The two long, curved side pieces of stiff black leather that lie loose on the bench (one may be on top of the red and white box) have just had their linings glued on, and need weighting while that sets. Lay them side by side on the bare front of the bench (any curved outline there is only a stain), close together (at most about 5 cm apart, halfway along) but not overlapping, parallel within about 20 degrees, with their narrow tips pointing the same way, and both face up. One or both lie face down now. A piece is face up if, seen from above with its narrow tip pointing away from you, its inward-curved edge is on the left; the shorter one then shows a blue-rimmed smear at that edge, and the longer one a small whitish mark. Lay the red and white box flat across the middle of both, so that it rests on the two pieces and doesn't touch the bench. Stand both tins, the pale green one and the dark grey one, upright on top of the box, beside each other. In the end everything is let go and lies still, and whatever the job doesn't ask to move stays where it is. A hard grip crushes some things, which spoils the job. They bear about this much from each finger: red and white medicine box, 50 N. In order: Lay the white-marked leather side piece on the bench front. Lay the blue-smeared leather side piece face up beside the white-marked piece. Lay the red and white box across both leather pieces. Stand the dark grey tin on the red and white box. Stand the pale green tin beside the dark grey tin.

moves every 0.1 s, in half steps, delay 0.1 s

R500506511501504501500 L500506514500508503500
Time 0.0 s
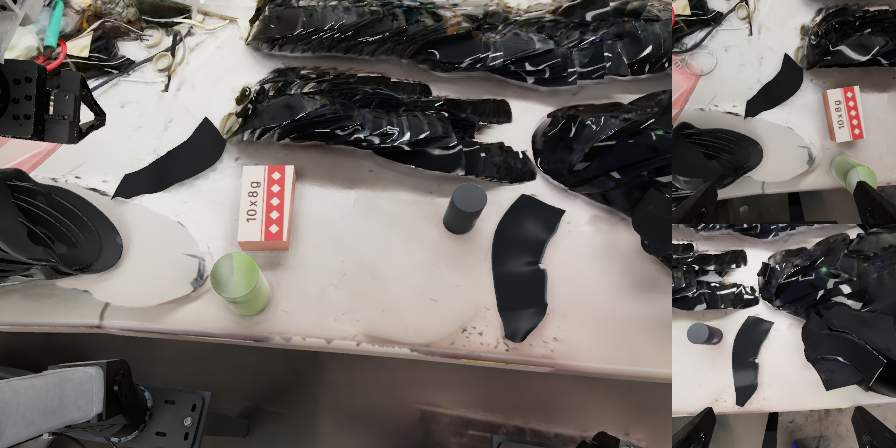C565 R594597309509586550599498486095 L425598330506589546599500486095

R502514524503508503500 L501510528502516507500
R497536538500512506500 L504528551499524510500
R490554551496514507500 L506540569497532511500
R492550545496512507500 L504536562499528510500
R488554544494512506500 L507544562499530510500
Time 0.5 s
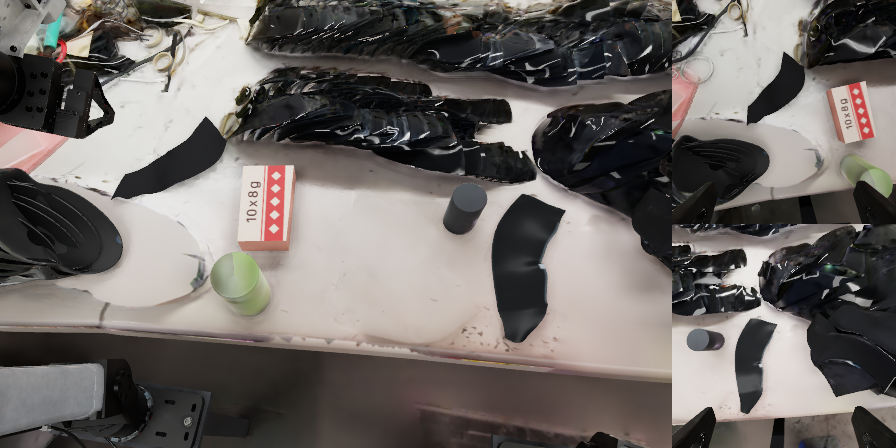C565 R592603313508588547598501483095 L424603336506591542597504477095

R485558541494512506500 L511548561497532509500
R477568541492512506500 L513558565495534509500
R484554534493510504500 L511548552496528504500
R484554531494512503500 L512552548496528504500
R481558529494512503500 L514554546499532504500
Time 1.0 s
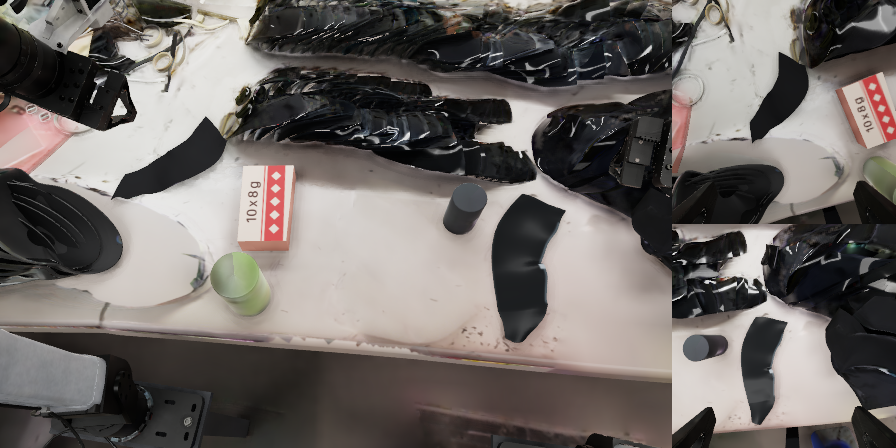C565 R588616319506591541597504478095 L424614347507593536592508462095

R472572529492512503500 L514568555494534506500
R479560524492510503500 L515560545494528503500
R479560522493512502500 L516562544494530503500
R476560519494512500500 L516562541496532502500
R469574515492512500500 L516574544493534502500
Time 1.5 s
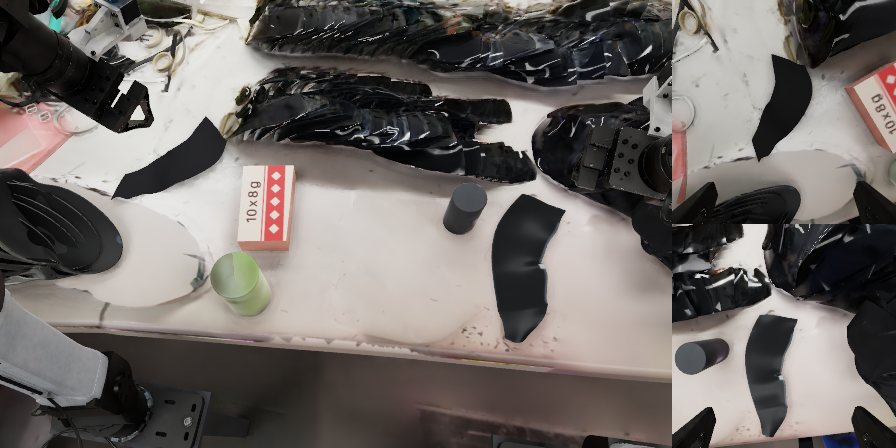C565 R583628323505594535596505473095 L425625355509595530584509447095

R476562513493510502500 L516566535494528500500
R476562508493512499500 L516570529494528500500
R475564503493512499500 L519570526494530500500
R467572499490510499500 L519578529492530500500
R476564499490508499500 L517570522490526499500
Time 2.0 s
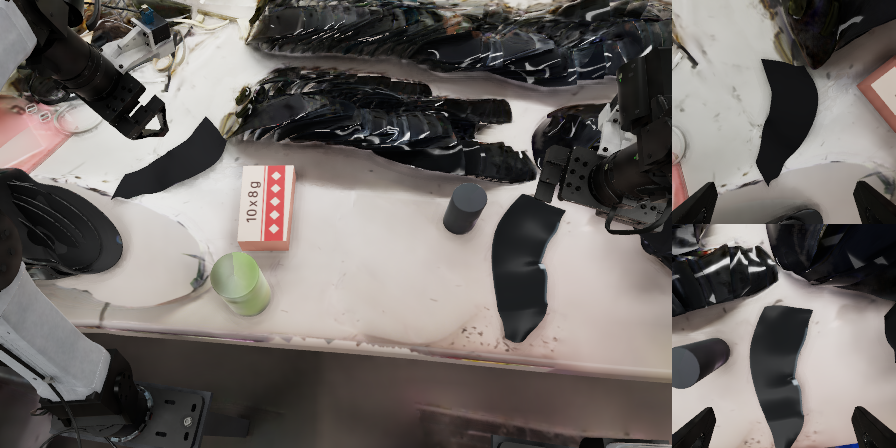C565 R576641324505596529595505469095 L426638361510597524575508434095

R482554496491508497500 L517564514491522497500
R486544495493506496500 L516550510494520497500
R484542490493504496500 L517546508496518496500
R488540489491504495500 L517548505493516496500
R491534489493504496500 L516544501491514495500
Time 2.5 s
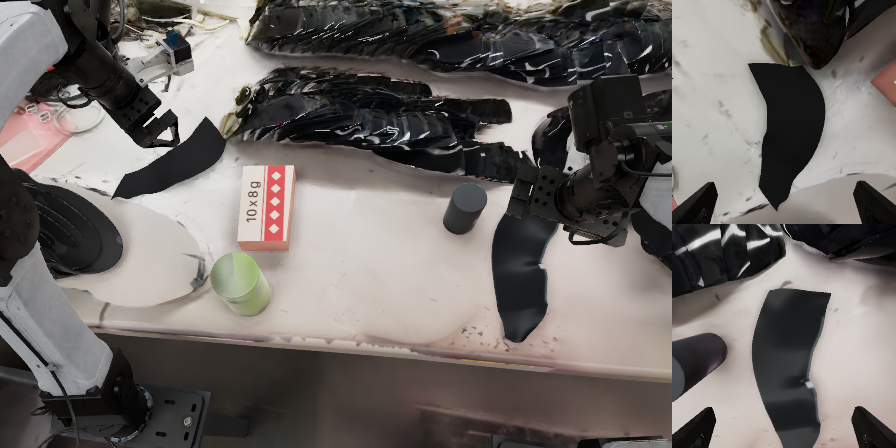C565 R572651322505597524594503466095 L427649364511598518567506426095

R494526492494504494500 L516536498491512495500
R496524490494502494500 L514530497493510496500
R496524490493502496500 L514526497494508494500
R497526486493502496500 L514526497494508494500
R497526486493502496500 L514530494493508496500
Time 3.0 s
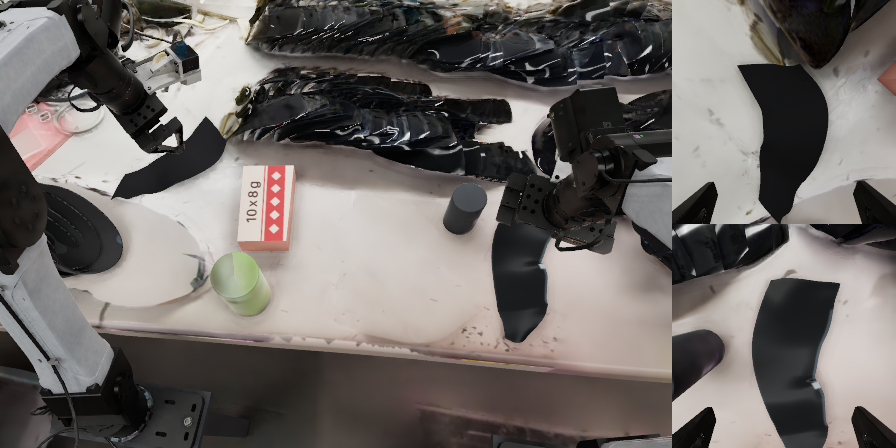C565 R570654321506597522594502465095 L427653365512598516564505423095

R497522486493500496500 L514530494491508495500
R498516490493500496500 L514526491491506495500
R501512493493500496500 L513520493494506494500
R503510491494502494500 L513514493494504494500
R503508491496500496500 L513512493494504494500
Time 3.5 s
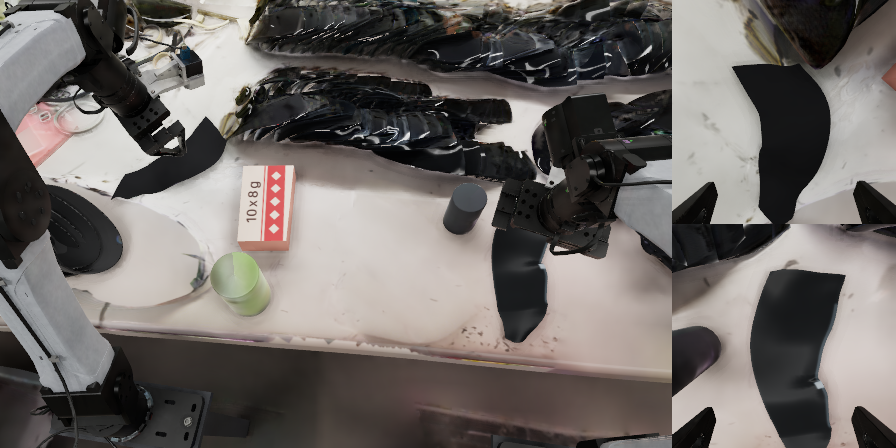C565 R569657320506598520594501465095 L427656365512598514562504422095

R501506493 L514512491494504494500
R501508493 L514512491494504494500
R503506494 L511510491496502496500
R503506494 L508508491
R503504494 L504506493
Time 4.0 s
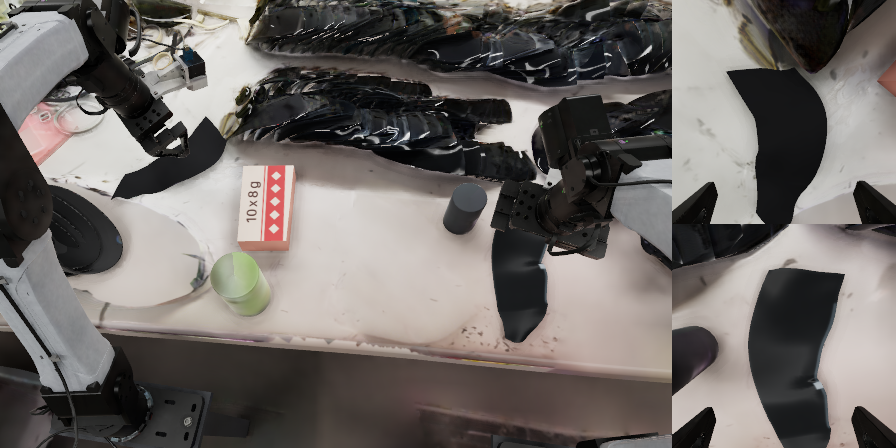C565 R569657320508598519594500465095 L429657365514598513561502421095

R501502493 L501502496
R501502496
hold
hold
hold
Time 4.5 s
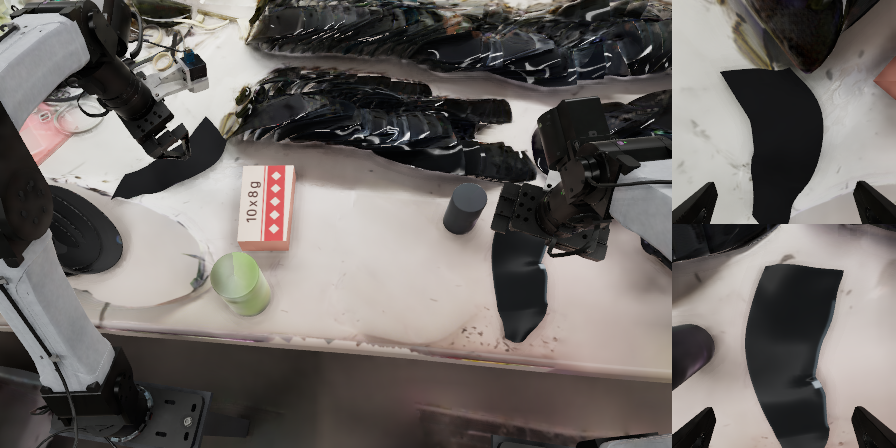C565 R569658320508598518594499465095 L429657364514598512561501421095

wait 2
R499504510503500500500 L500506506503500500500
R499512518507500501500 L500514514506500500500
R499532518 L505532515
R499548518 L509548517
R499556518 L512558514503500500500
R499554521504500501500 L510560515
R501546525507500501500 L509550520
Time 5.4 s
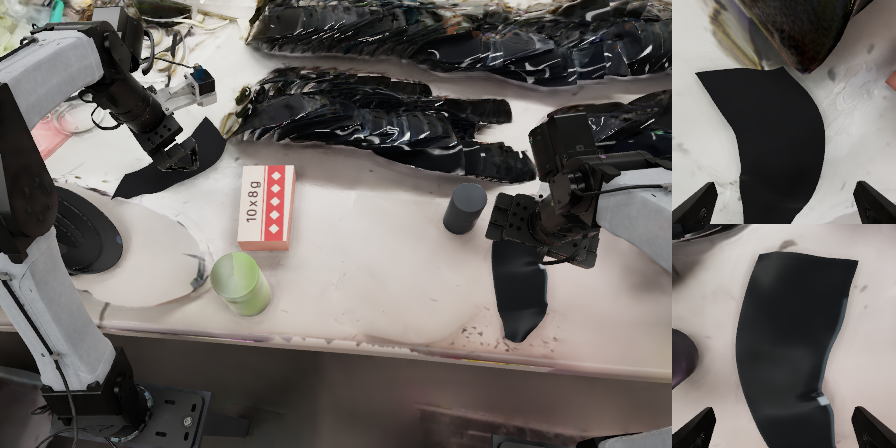C565 R569666319508598517594498465095 L431665363515598510560500420095

R501540525507500501500 L506544520506498500500
R502538521507500501500 L505538521506498500500
R503536517 L503536517
R503528514504500501500 L503530511
R502520513 L503522508503498500500
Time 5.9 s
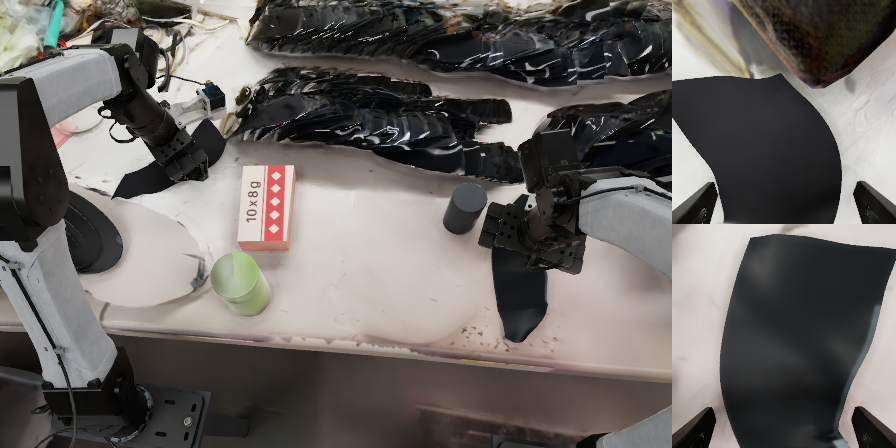C565 R569675320508598517594498465095 L432675364515598510559499420095

R503510514 L502510513
R502510510 L502510510
R502510507 L500510508
R503510506 L500510508
R503510506500500500465 L500510508500498500462
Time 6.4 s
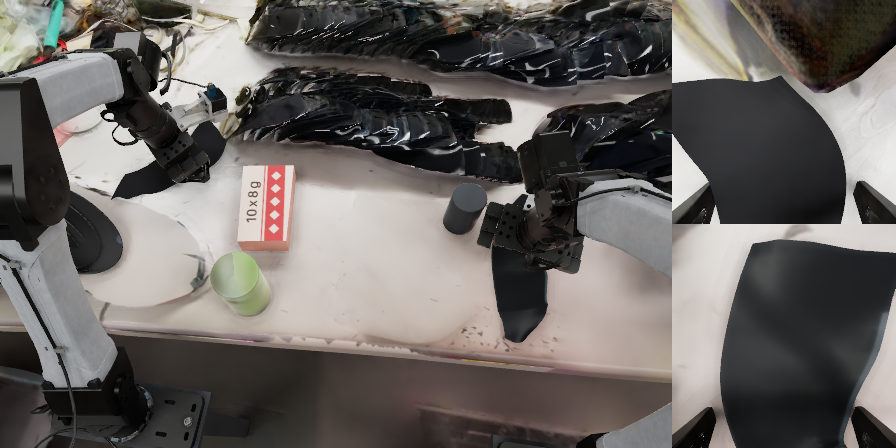C565 R569675321508598518594499465095 L432675364515598511559500420095

R503510506500498500465 L502510507500498500462
R506510500499500499481 L502508504500498500479
R504510498499500499482 L501508499497498500481
R506510494496500499482 L501510496497498500481
R507512490494500497490 L501510490494500500481
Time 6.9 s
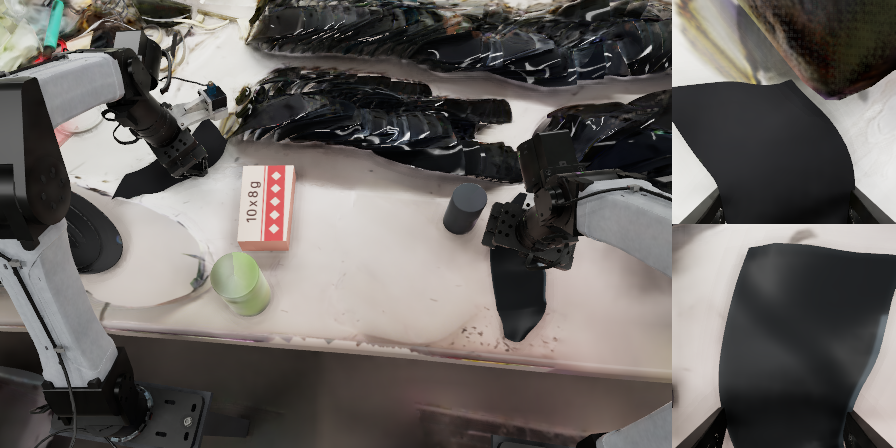C565 R569675322507598519594500465078 L432675366515598512560501420076

R507502484491500497490 L501498484492500500490
R507492479489500497490 L500488480490500502490
R507464479489500497490 L501460482492500500490
R505436483490500499490 L501432484492500500490
R503408497499500499490 L500406494499500501490
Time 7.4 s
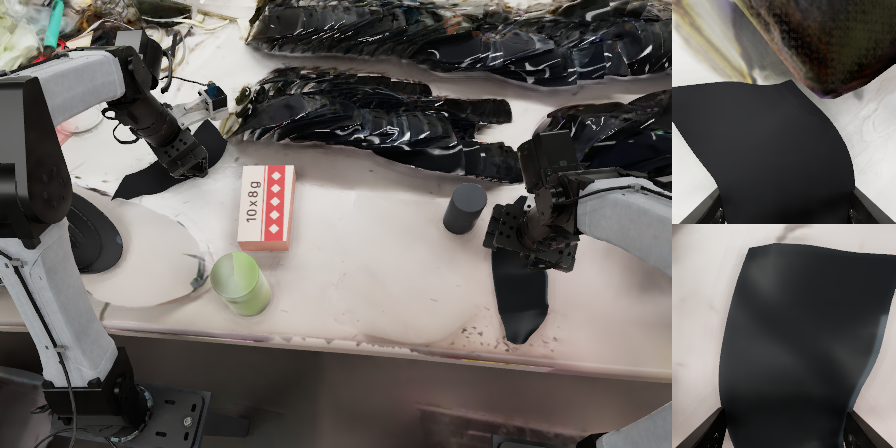C565 R569675320508599515594498465078 L432675364515599509560498420076

R502386513507500498490 L497388509506500500490
R500392517511498500490 L497396509508500500490
R500410511511498500490 L496402507511500500490
R500442500506498500490 L496420502511500500490
R501460496 L497432500511500500490
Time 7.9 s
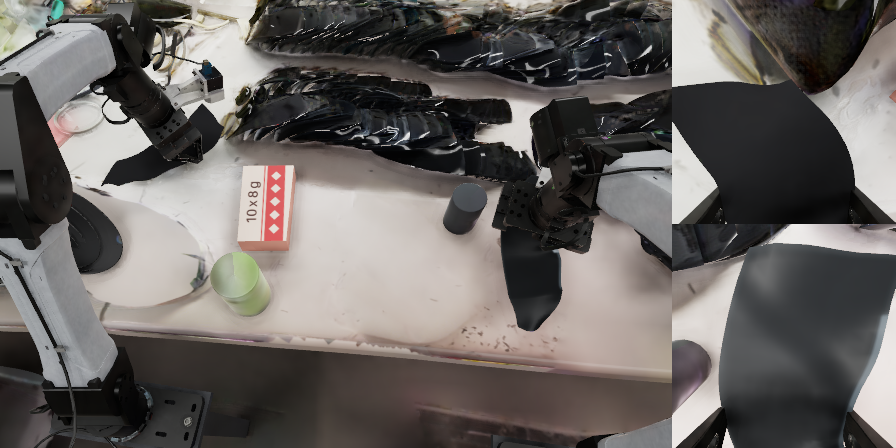C565 R570662323508598517594498465078 L433665366515599507560497420076

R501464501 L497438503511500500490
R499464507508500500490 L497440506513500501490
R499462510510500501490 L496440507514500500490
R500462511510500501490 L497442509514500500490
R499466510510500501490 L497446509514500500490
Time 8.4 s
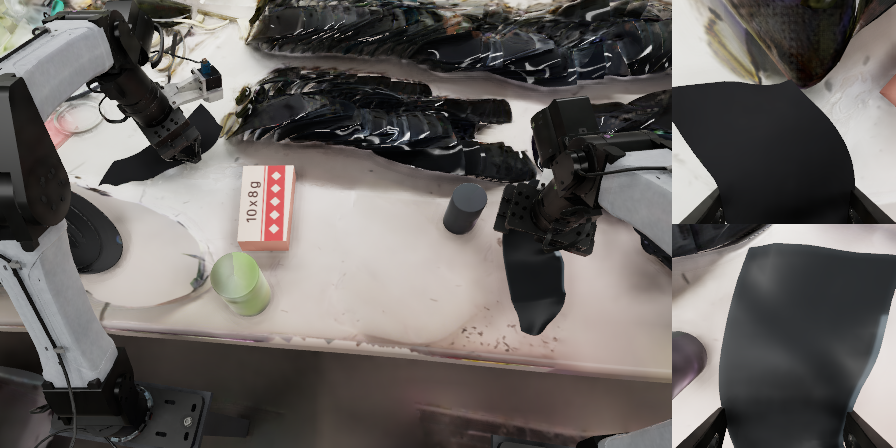C565 R570661321508599515594497466078 L433663365515599507560496420076

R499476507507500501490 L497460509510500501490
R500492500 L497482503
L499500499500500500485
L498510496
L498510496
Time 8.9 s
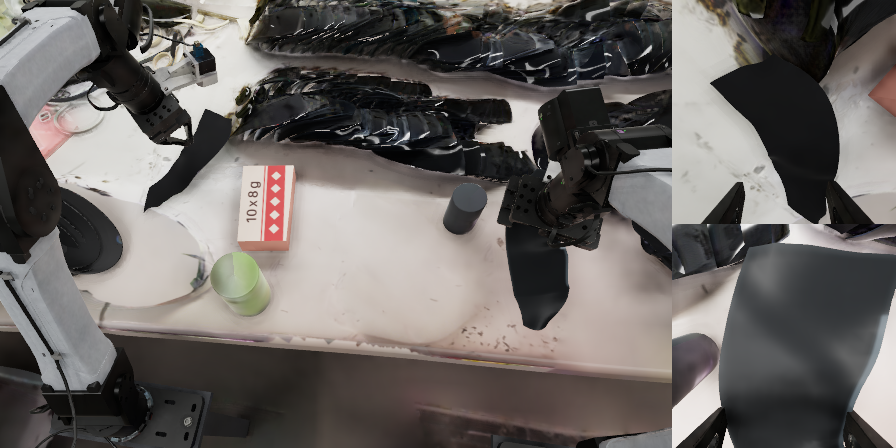C565 R570657322508598519594499465078 L433656366515598513560501420057

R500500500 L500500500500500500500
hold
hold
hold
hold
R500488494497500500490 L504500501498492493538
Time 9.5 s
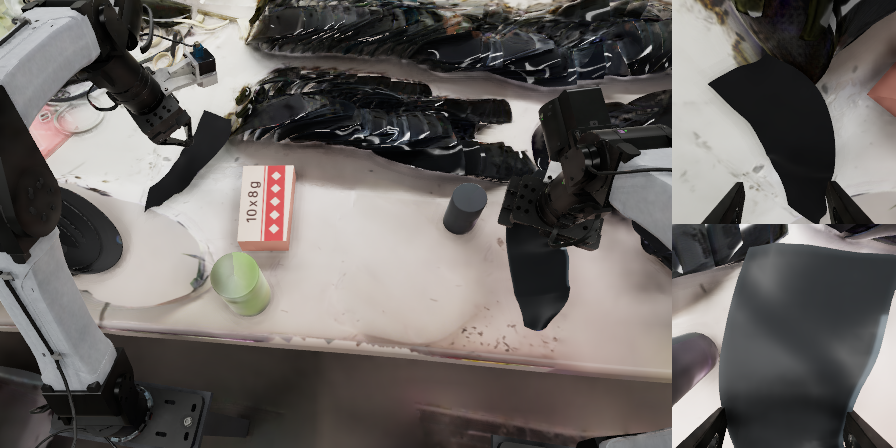C565 R570657322508598518594499465078 L433656366515598512560501420057

R498478487494500500490 L511500503497486486538
R484460496 L513502504494474477520
R470450505497496500490 L510504504494466472500
R447452512500492500490 L504508507492464470500
R425464514499486499490 L504510507492464470500
